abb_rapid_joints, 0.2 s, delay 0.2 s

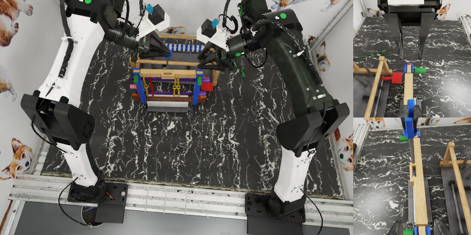R joints 25 123 134 -77 -51 -59, 384 -11 282, -6 81 -58, 100 5 -3, 32. L joints -11 111 123 -81 59 65, 376 95 324, 4 -87 -50, -100 -6 2, 7. Camera -33 35 801, 40 3 -92, 8 -100 1
T_ROB_R: MoveAbsJ [25.4,123.2,134.0,-77.5,-50.8,-58.9], vmax, fine, tool0;
T_ROB_R: g_MoveTo 31.6;
T_ROB_L: MoveAbsJ [-10.8,111.3,122.7,-80.6,59.0,65.0], vmax, fine, tool0;
T_ROB_L: g_MoveTo 6.6;

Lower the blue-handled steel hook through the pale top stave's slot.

T_ROB_R: g_MoveTo 32.6;
T_ROB_L: MoveAbsJ [-11.3,110.3,117.9,-75.7,59.5,63.6], vmax, fine, tool0;
T_ROB_L: g_MoveTo 0.0;
